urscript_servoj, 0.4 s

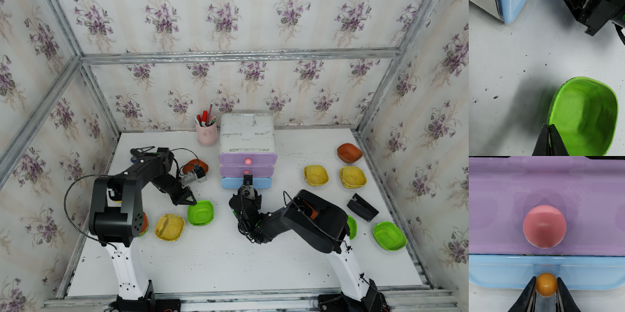R joints 51 127 58 44 51 21, 407 -11 43, 96 -4 -27, -5 -100 -1, 23. L joints -4 112 80 -58 34 56, 340 186 54, -9 -56 -83, -84 -40 36, 4. Camera -129 51 877, 64 -2 -77, -3 -100 0
servoj([0.8850, 2.2252, 1.0124, 0.7620, 0.8840, 0.3681]) # right
rq_move(192) # right
servoj([-0.0691, 1.9587, 1.3917, -1.0190, 0.5863, 0.9795]) # left
rq_move(244) # left

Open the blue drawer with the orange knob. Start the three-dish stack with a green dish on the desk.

servoj([1.0475, 2.1239, 0.8369, 0.6542, 1.0501, 0.5506]) # right
rq_move(255) # right
servoj([-0.0745, 1.8979, 1.5534, -1.2979, 0.5749, 1.0966]) # left
rq_move(255) # left
